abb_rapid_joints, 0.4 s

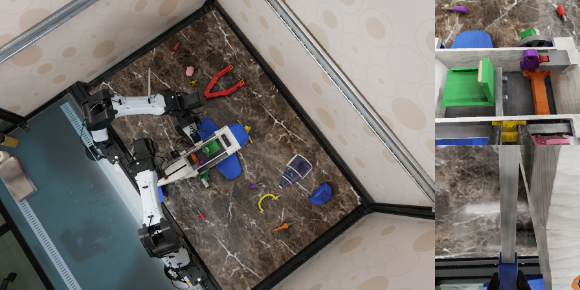R joints 73 115 92 -65 -3 76, 111 63 91, -5 3 -100, -8 -100 -3, 13. L joints -20 107 71 -40 46 69, 314 58 112, -9 -74 -67, -99 12 1, 14. Camera 262 -157 1346, 9 12 -99, 81 -59 0
T_ROB_R: MoveAbsJ [72.9,114.8,91.8,-65.1,-2.6,75.6], vmax, fine, tool0;
T_ROB_R: g_MoveTo 12.6;
T_ROB_L: MoveAbsJ [-20.5,107.0,71.5,-39.8,46.3,69.0], vmax, fine, tool0;
T_ROB_L: g_MoveTo 13.8;

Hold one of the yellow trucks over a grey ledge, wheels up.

T_ROB_R: MoveAbsJ [73.0,114.8,91.8,-65.0,-2.4,75.7], vmax, fine, tool0;
T_ROB_R: g_MoveTo 8.8;
T_ROB_L: MoveAbsJ [-21.7,105.1,69.3,-39.0,45.6,68.2], vmax, fine, tool0;
T_ROB_L: g_MoveTo 0.0;
